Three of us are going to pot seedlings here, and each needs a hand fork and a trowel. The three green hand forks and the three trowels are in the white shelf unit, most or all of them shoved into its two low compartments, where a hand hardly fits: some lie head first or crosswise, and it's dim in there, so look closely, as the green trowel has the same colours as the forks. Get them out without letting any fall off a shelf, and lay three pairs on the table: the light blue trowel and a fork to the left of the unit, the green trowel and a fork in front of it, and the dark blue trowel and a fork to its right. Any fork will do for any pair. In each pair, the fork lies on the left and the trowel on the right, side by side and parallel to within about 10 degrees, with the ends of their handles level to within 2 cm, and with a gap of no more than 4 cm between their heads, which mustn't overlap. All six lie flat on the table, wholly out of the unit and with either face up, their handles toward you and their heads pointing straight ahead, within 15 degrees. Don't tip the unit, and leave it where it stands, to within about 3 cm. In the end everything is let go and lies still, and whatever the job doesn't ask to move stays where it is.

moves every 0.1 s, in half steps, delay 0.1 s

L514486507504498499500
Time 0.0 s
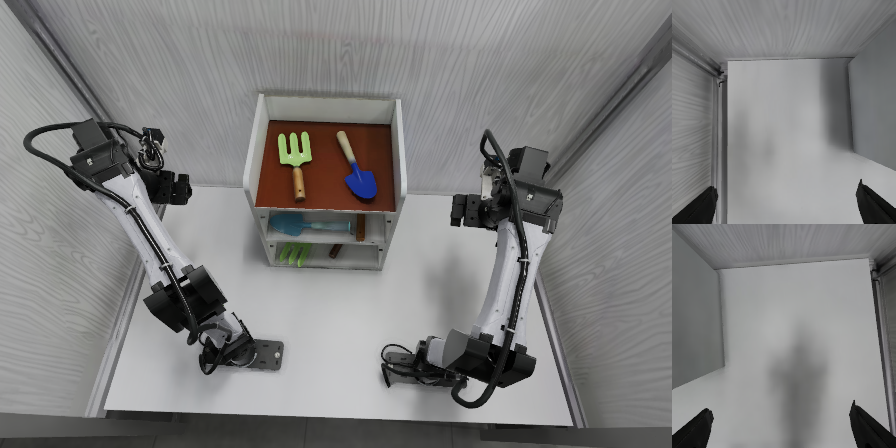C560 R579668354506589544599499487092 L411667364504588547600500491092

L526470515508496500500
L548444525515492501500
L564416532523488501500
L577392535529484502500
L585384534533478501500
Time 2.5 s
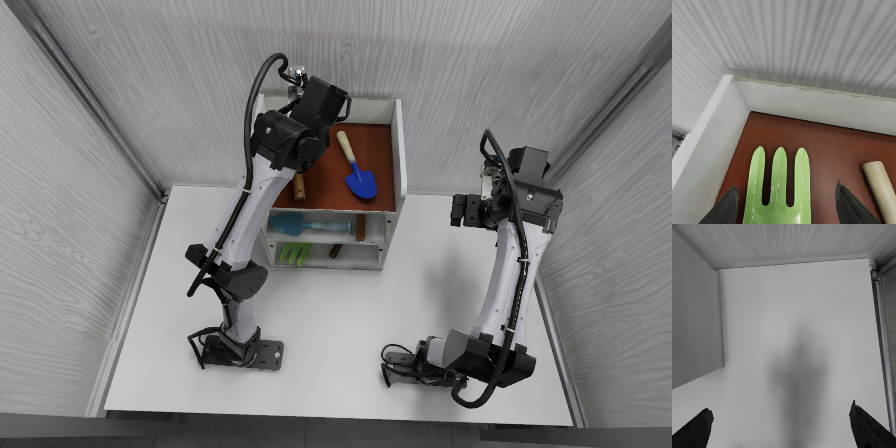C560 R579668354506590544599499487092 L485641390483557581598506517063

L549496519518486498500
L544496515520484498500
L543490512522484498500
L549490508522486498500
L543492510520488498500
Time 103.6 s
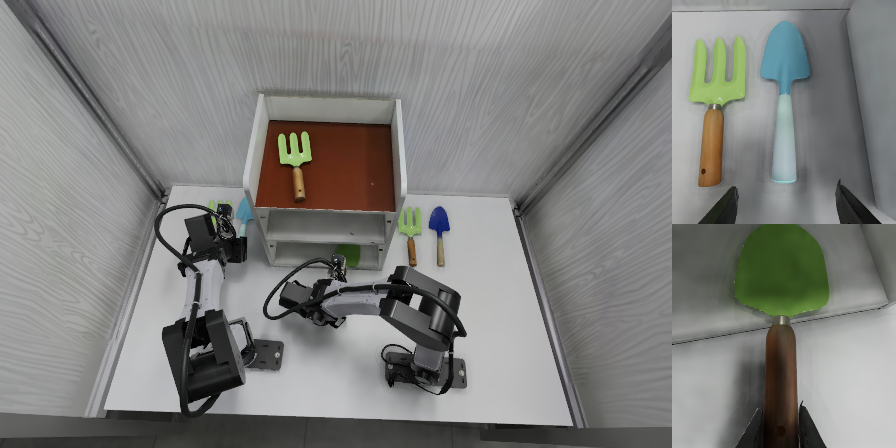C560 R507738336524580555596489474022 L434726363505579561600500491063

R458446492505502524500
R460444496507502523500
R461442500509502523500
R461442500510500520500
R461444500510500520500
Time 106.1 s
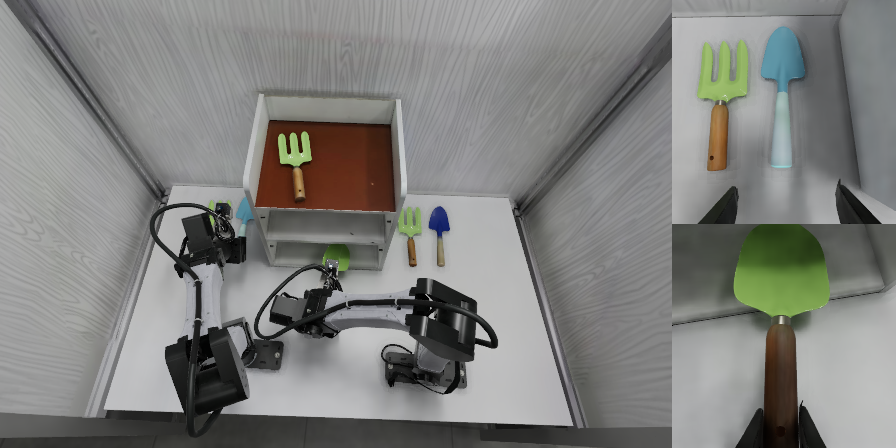C560 R499725325511581558598501481022 L435717358505579561600500492063

R529508435502496498500 L519442474503498495500
R535510430503494495500 L526444466499500494500
R537510421503492495500 L531436463501500494500
R530512449 L524452479
R532522455504500499500 L524456477
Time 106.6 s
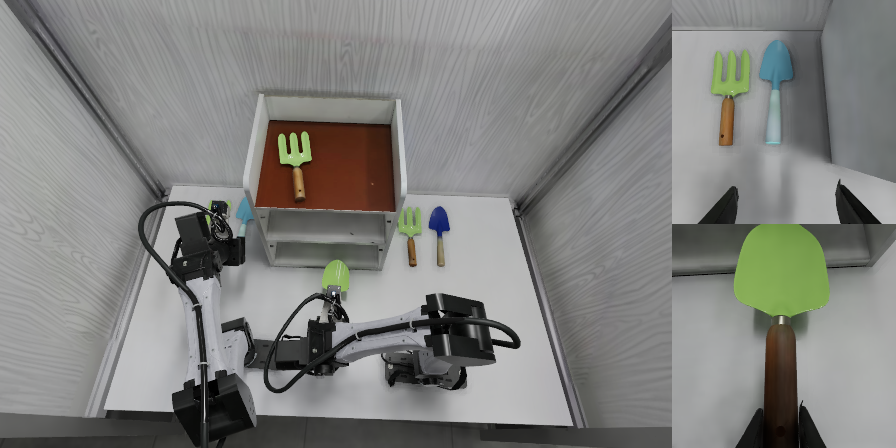C560 R502724310506580560599501490022 L438703352505576565600500493063

R537534450504498497500 L528454466496498493500
R540540437503494495500 L533442461498498492500
R534532458 L524456477
R532542479501502496500 L524454477
R531556492500504492500 L528456468497498495500
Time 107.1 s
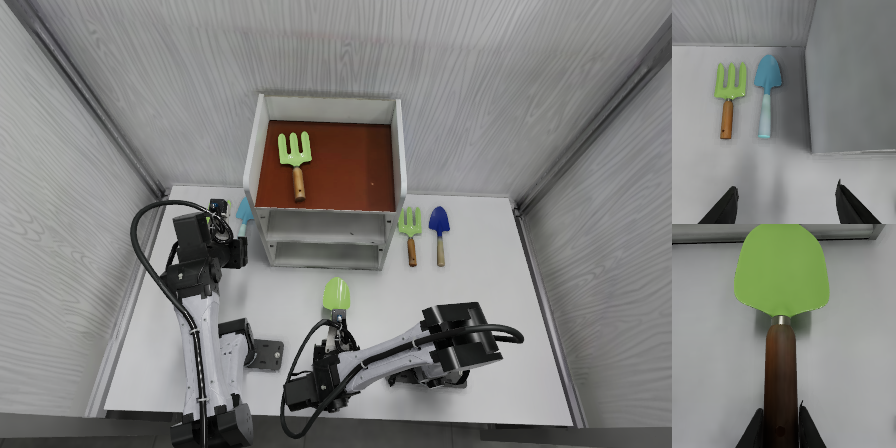C560 R504727300500578562600504495022 L443692345506576565600497493063

R531566492502502489500 L532440465499498494500
R529556494502502487500 L521456475501496494500
R531540500502502487500 L523458481499496494500
R527526503500502488500 L530454479496498493500
R525524503500502488500 L537438480498498492500
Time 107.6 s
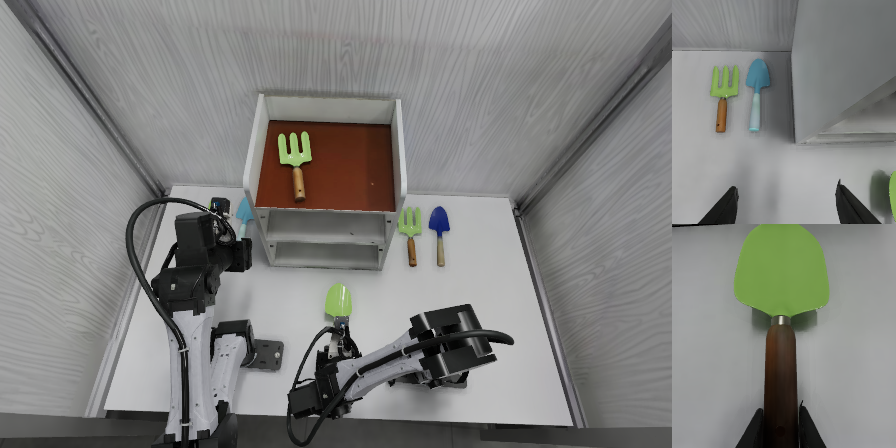C560 R505732298499578562600505495022 L449679339510574567599495490063

R525524503500502488500 L521462492497494495500
R525524503500502488500 L521468502493490495500
R521520502500502490500 L530466506489492496500
R512512500499502494500 L535458511493492495500
R506506499 L537460521495488497496
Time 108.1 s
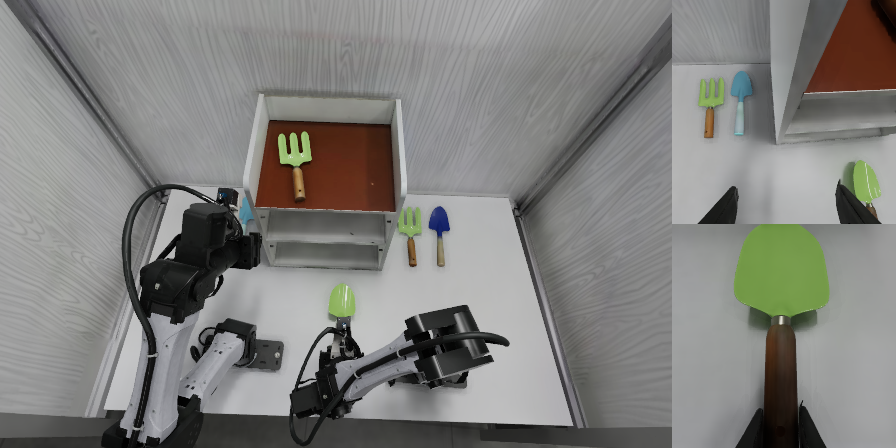C560 R507735299503578563600500494022 L458666337517572567598492485064

R504504499 L542462524496484499500
L545462530496484499500
L547468539498480500500
L550472545500478502500
L554474546501478506500
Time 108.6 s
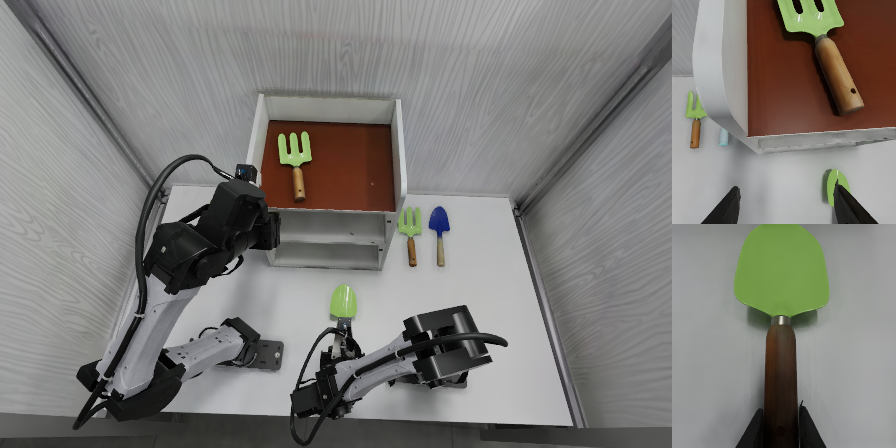C560 R508735299504578562600500494022 L470656343517572568599490487061

L534486534499480506500
L525486544504480507500
L524484556504480509500
L530474567508480511500
L522492549504484509500
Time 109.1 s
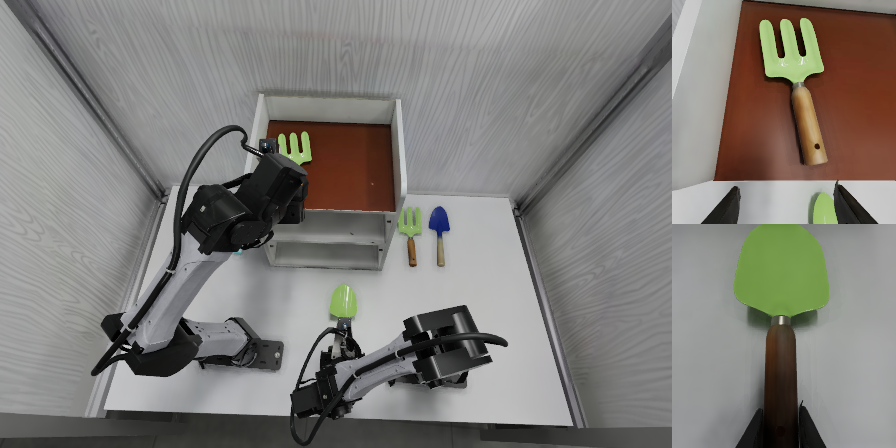C560 R508735299504578562600500494022 L478650354507570571600493497061

L512498551502484512500
L507492554504484511500
L508492558504486511500
L503502555503486514500
L500506539500490512500
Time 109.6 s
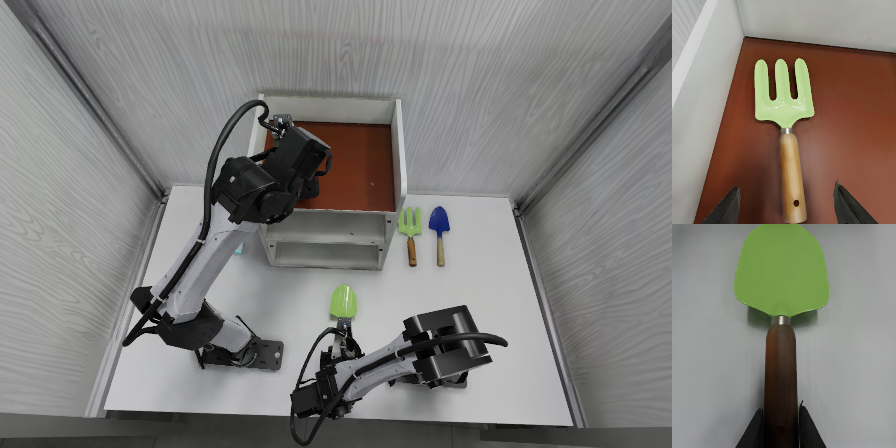C560 R508735299504578562600500494022 L481647364499568573600496504061

L497504533502492510500
L496504531502492510500
L498504531500492510500
L502506530500494510500
L502510528500494510500
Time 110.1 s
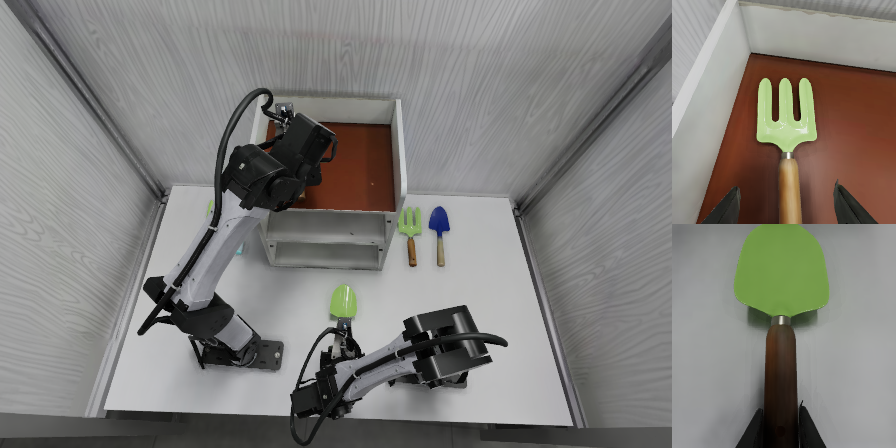C560 R508735299504578562600500494022 L481645370495567575600497509061

L499512525498496513500
L499508525500494510500
L499510525500496510500
L500512518498496511500
L501512514498498509500
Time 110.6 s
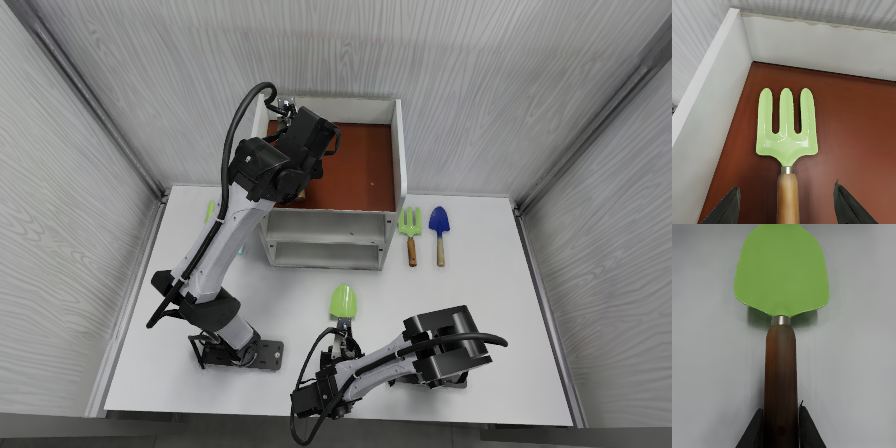C560 R508735299504578562600500494022 L481645372493566575599499511061

L500512510498498509500
L500514508498498509500
L500514508498498509500
L500514508498498509500
L502514508497500507500
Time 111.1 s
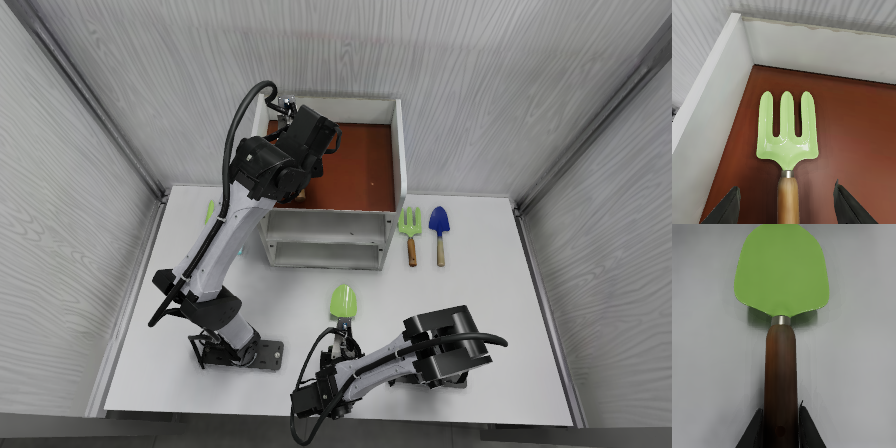C560 R508735299504578562600500494022 L481645373491565575599500512061

L501512506497500505500
L500510502
L500508502
L500508500
L500508500
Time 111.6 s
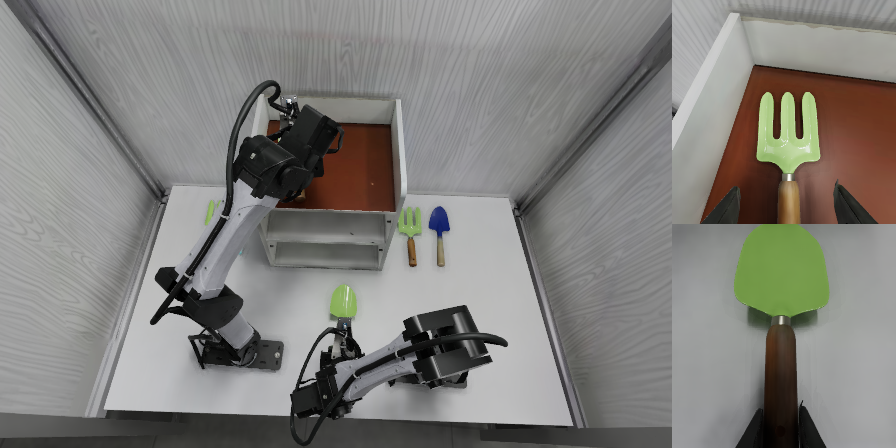C560 R508735299504578562600500494022 L481646374490566575599502511061

L500506500
hold
hold
hold
R500512500500500500506 L502514500494500499500
R498524500 L504528497487500498500
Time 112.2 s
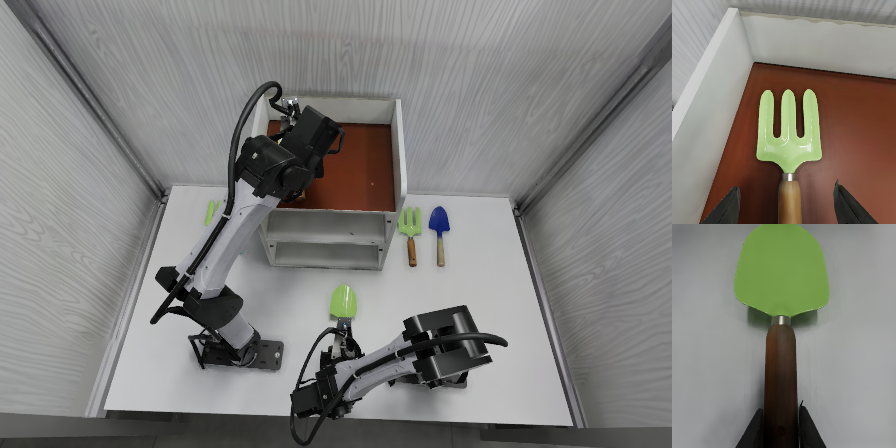C560 R508736299503578562600501494022 L481647374489566574599503512061

R502530502 L505548497485500497500
R504528501 L509562494483502495500
R502516502 L509556492489502494500
R502506502 L503538487496500491500
L499520484502500489500
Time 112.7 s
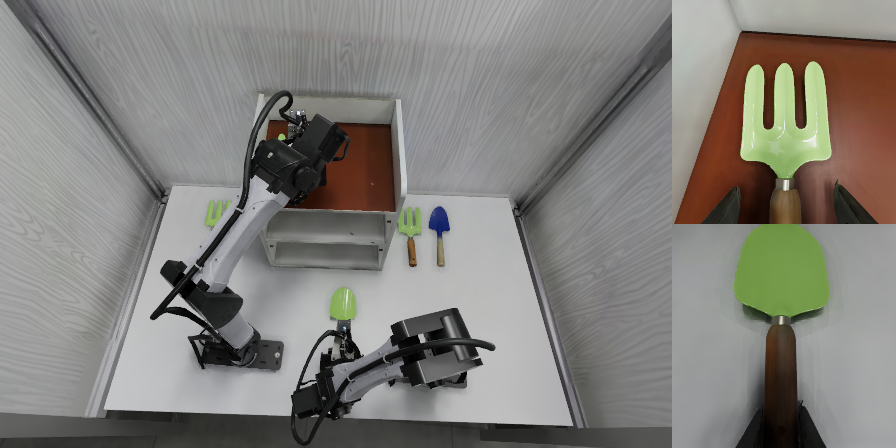C560 R508740299504578562600500494022 L482660375487573567599508511061

L497510484502498489500
L497500486502500489500
L500498488500500492500
R500500500500498500540 L500496488500500492495
R500500500500500500540 L500496490500500492495
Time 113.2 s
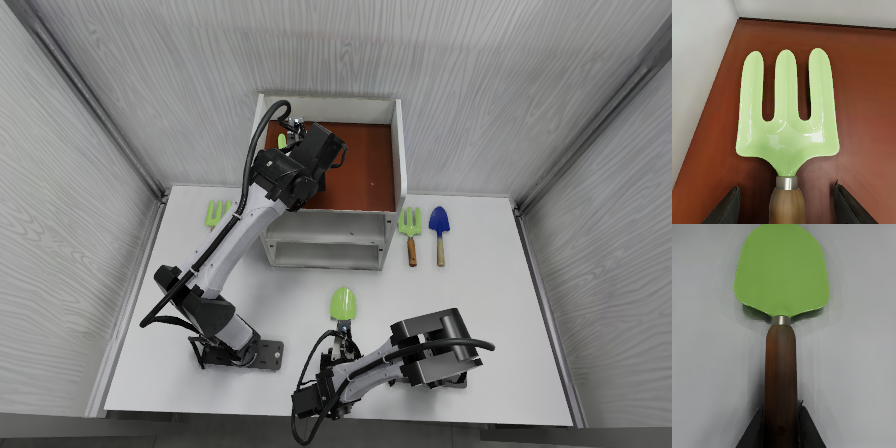C560 R508741299504578562600500494041 L482661374488572568599506511058

R500500500500500500523 L500496490498500492492
L502496489499500494492
L500496492499500494492
L498496492501500496492
L499496494502500498492
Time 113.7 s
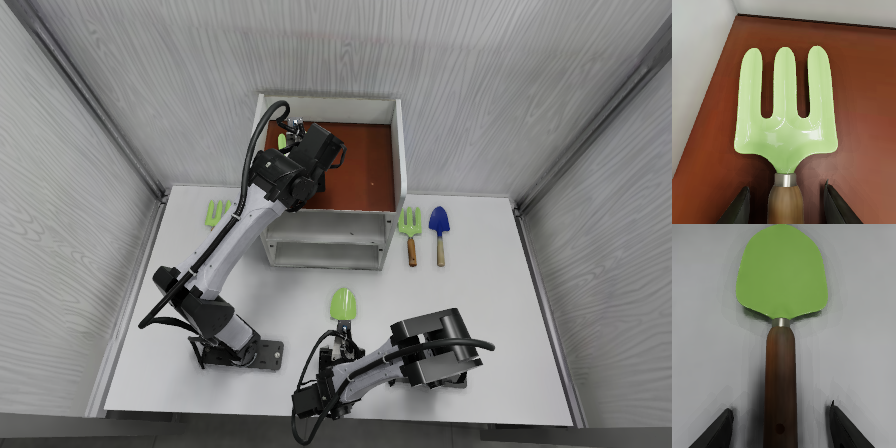C560 R508741299504578562600500494063 L482661373490572568599503511044

L499496496500500498492
L502500500500500500492
L502500502500500500492
L502498502500500500492
L502498502500500500492
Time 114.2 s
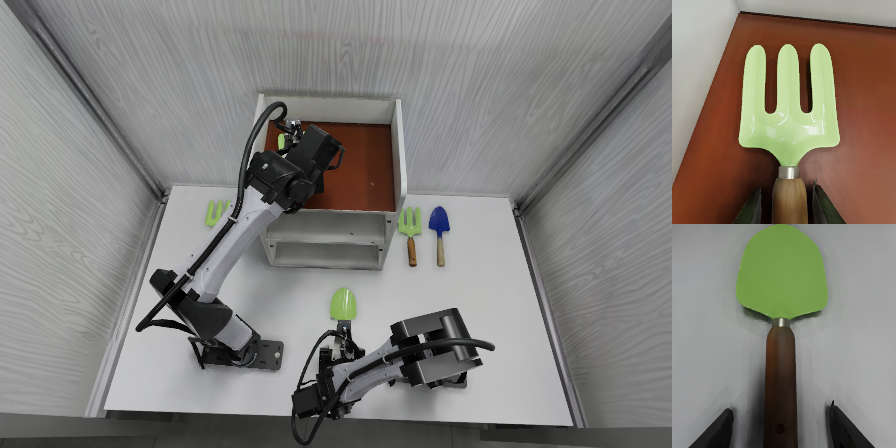C560 R508741299504578562600500494063 L481661373491573568599502511029

L502498502500500500492
L502498502500500500492
L502498502500500500492
L502498502500500500492
L502498502500500500495
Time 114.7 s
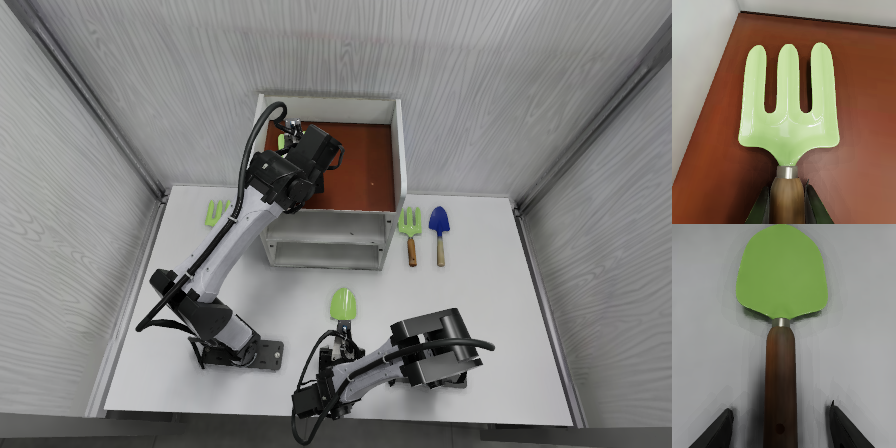C560 R508741299504578562600500494063 L481661373490573568599503511022

L503498504502500500495
L503498504502500500506
hold
R498490500 L502488502
R498480498 L500480502
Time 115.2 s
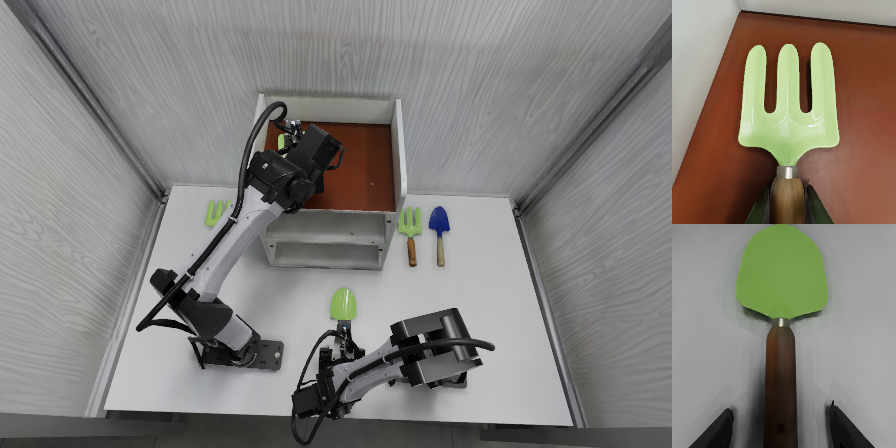C560 R508741299504578562600500494063 L482661373490573568599502511022

R497466496 L498468502
R488454490 L498460500
R480444482498500511500 L500462500
R481446475496500511500 L500470500
R481452475496500511500 L500478500
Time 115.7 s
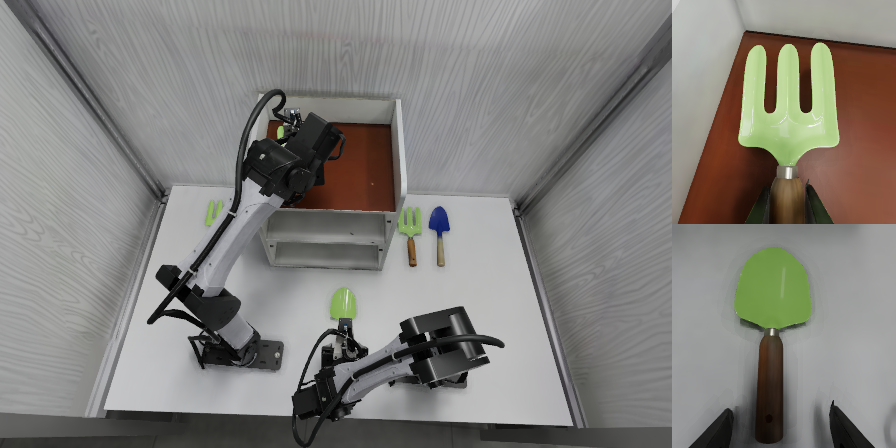C560 R510733298507577564600495495063 L482654373491573568599502511022

R483462479496502511500 L500486500
R485468485496502509500 L498494500
R487470488496502509500
R487470488496502509500
R487472488494500509500
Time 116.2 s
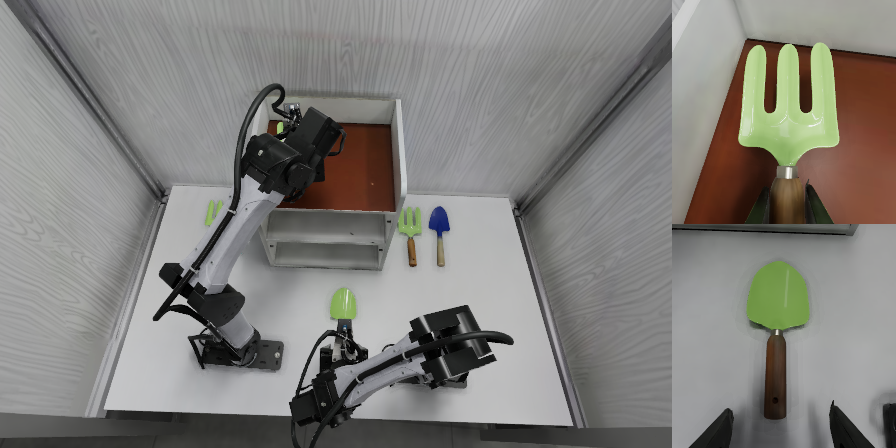C560 R509728297507576564600496494063 L482652373491572568599502511022

R488472490494500509500
R490472490495500507500
R490474490495500505500
R490482490495500507500
R490486490495500507500
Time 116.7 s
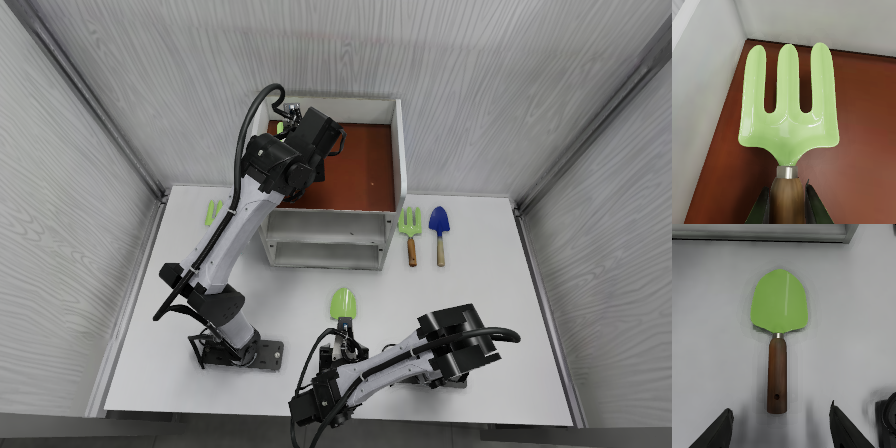C560 R509725297506577564600497494063 L482652373491572568599502511022

R492488491495500507500
R492490491495500505500
R492490489495500505500
R492490489495500505500
R492492491495500505500
R497496495
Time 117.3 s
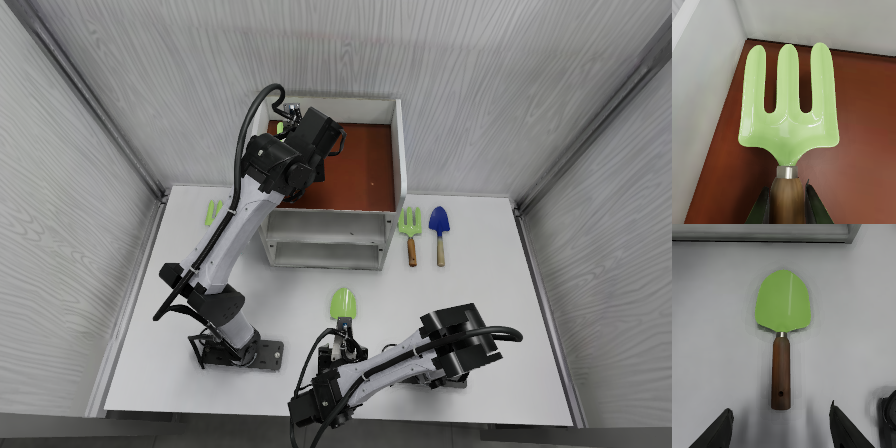C560 R508723296504577563600499495063 L482652373491572568599502511022

hold
hold
hold
hold
hold
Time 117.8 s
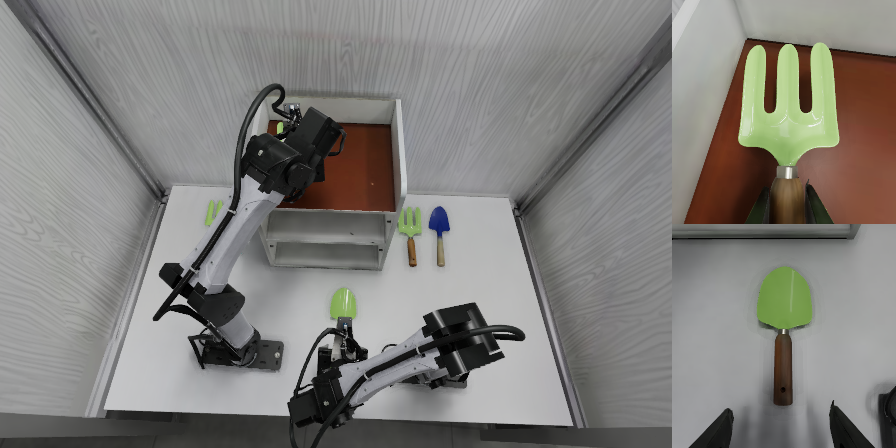C560 R508723296504578562600500494063 L482652373491572568599502511022

R510496518 L498494480502506498500
R521490534498502498500 L498490460503510493500
R540488555495502497500 L495486434504518489500
R556494572496500493500 L497480417505524485500
R554500564498498488500 L503484424505524485500
R558502564497494486500 L507492425505526485500
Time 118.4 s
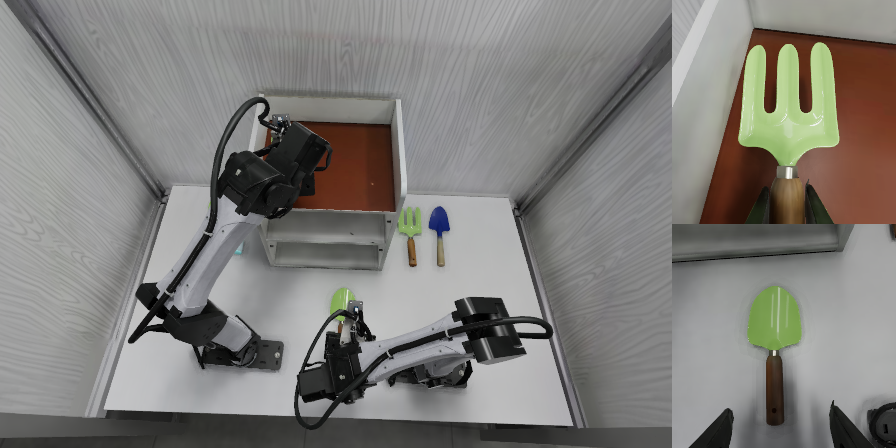C560 R513719305503581559599504490063 L478649361500570571600496504022

R560504565497494484500 L511502426503528485500
R569500567495494485500 L510504420501532485500
R551506549497492484500 L510500441502524487500
R554508544497490484495 L514502438503526487500
R561510549494490483495 L516512431502528487500
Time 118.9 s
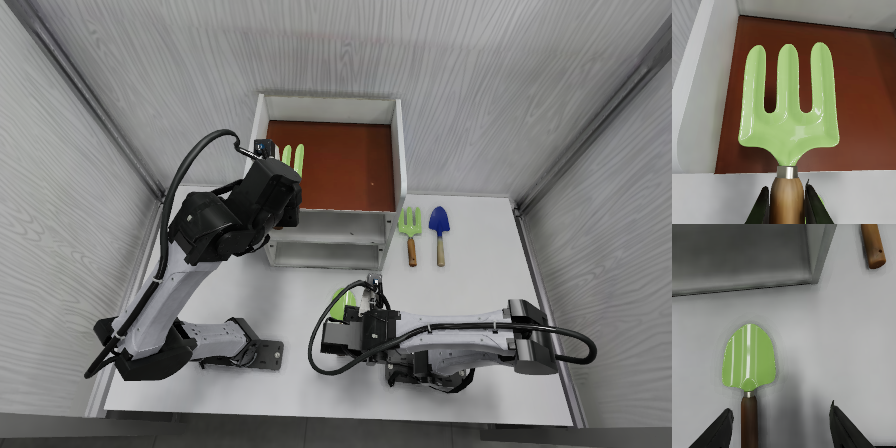C560 R523716317504582557599504488062 L477647346517566573598487489022

R571506555495492485495 L517514423503530485500
R572506553494490483494 L519512423502528481500
R575510548494488481495 L522516426502526481500
R564514534492486481500 L519516445503518485500
R563514530492484483495 L527526454502512489500
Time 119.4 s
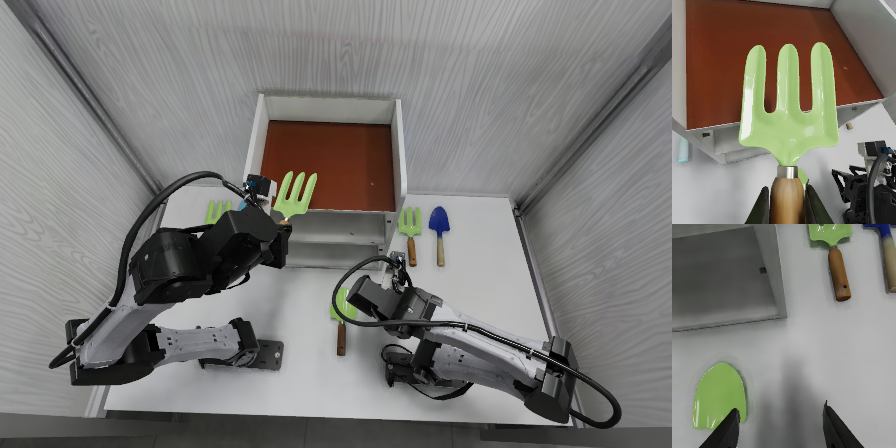C560 R537712329506582557598505483054 L480649329542560568590477464022

R566514531491484486495 L533532454502510491500
R554518524491484486500 L526528468500504492500
R546520515489482486500 L527532474500496492500
R546522515489482488500 L532542469501494494500
R550520516492486491500 L539552463501496496500
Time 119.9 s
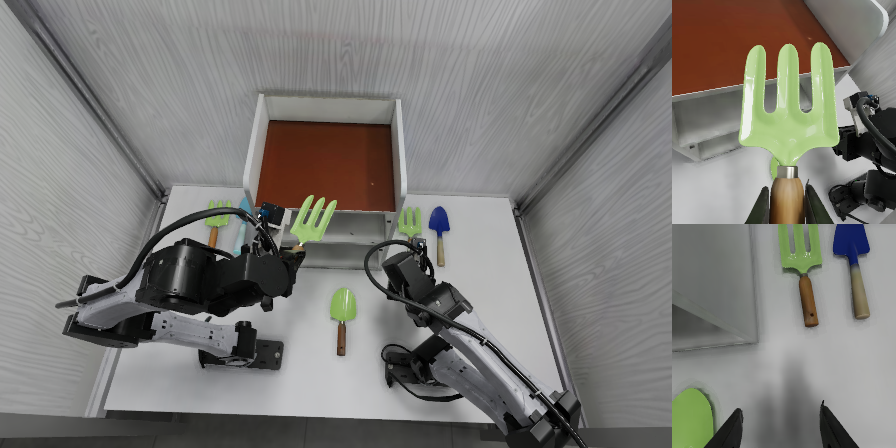C560 R549710336508581558598502483050 L487655319551559562585475454022

R548520515493484493495 L535564472500488498500
R546520513493484493495 L530574479500484502500
R544520513493484495500 L527582480499482504500
R526522507493482497500 L518556488500486502500
R526522505493482497500 L513558491498484502500
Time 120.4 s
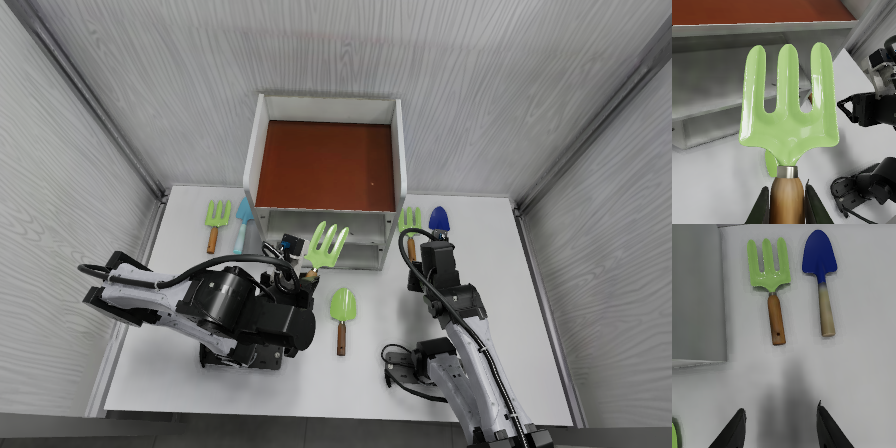C560 R561709340511580558598500482046 L493669313546562564588478458022

R534520507496484499500 L507568493499482504500
R545520511498488500500 L506586491498480509500
R528522508496486501500 L506566491499484506500
R526524507494484501500 L503566493499484504500
R534524507496484503500 L498572492497482505500
